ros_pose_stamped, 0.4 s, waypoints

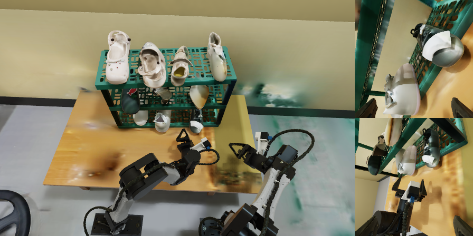R 280 -257 228, 67 63 -39, 9 -60 -80, 93. L 391 -56 109, 99 3 -16, -14 -40 -91, 93. Camera -89 -14 998, 55 1 -83, 4 -100 2
right_pose: {position: {x: 0.2798, y: -0.2566, z: 0.2282}, orientation: {x: -0.826, y: 0.121, z: -0.342, w: 0.432}}
right_gripper: {position: 0.0932}
left_pose: {position: {x: 0.3910, y: -0.0564, z: 0.1092}, orientation: {x: -0.642, y: 0.411, z: -0.536, w: 0.363}}
left_gripper: {position: 0.0929}

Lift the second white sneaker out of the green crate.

right_pose: {position: {x: 0.2798, y: -0.2567, z: 0.2282}, orientation: {x: -0.826, y: 0.121, z: -0.341, w: 0.432}}
left_pose: {position: {x: 0.3930, y: 0.0064, z: 0.0955}, orientation: {x: -0.750, y: 0.239, z: -0.591, w: 0.175}}
